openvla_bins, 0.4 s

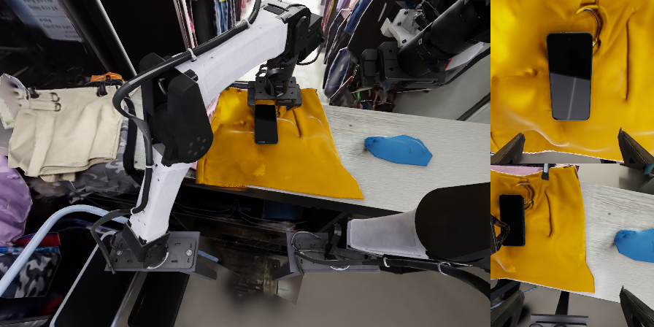R 273 -159 406, -2 10 99, 100 -1 2, 92. L 74 -161 559, 0 28 96, 100 1 0, 91. Camera 552, 0 -55 -84

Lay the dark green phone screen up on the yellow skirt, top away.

128 128 128 128 128 128 255 127 128 128 128 128 128 254
